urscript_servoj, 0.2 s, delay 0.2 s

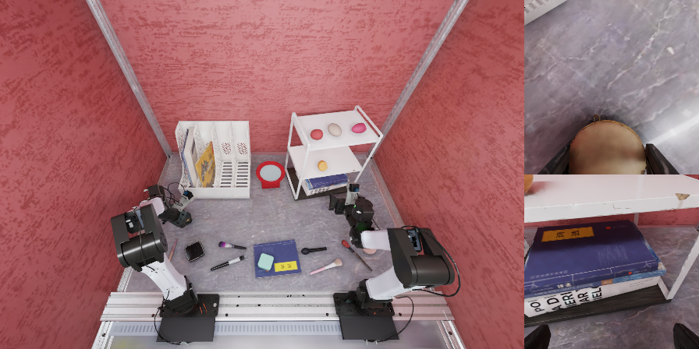R joints 1 90 23 49 0 1, 400 -300 110, 95 1 -31, 1 -100 -1, 91. L joints 24 104 58 -32 18 51, 340 401 17, 32 -19 -93, -49 -87 1, 55. Camera -110 58 884, 63 -1 -78, -1 -100 0
servoj([0.0189, 1.5686, 0.3968, 0.8576, -0.0077, 0.0125]) # right
rq_move(0) # right
servoj([0.4202, 1.8115, 1.0156, -0.5507, 0.3102, 0.8951]) # left
rq_move(102) # left

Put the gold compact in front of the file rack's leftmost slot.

servoj([0.4189, 1.8118, 1.0271, -0.5558, 0.3073, 0.8973]) # left
rq_move(146) # left
